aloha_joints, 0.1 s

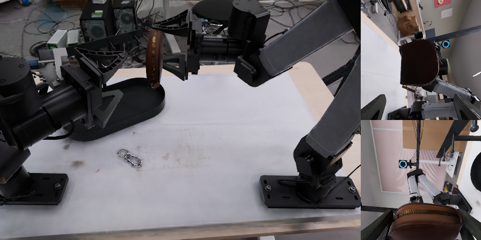R joints 37 85 30 59 -53 89, 210 14 236, 0 100 4, 7 4 -100, 84. L joints -108 35 17 12 -67 -81, 88 77 244, 76 -65 -4, -13 -21 97, 92. Camera -326 -36 550, 71 0 -71, 1 -100 1
[-1.878, 0.615, 0.301, 0.214, -1.171, -1.414, 1.00, 0.641, 1.479, 0.531, 1.023, -0.933, 1.558, 0.91]

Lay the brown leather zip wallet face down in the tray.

[-1.838, 0.599, 0.300, 0.237, -1.116, -1.444, 1.00, 0.610, 1.527, 0.605, 1.130, -0.983, 1.668, 0.70]
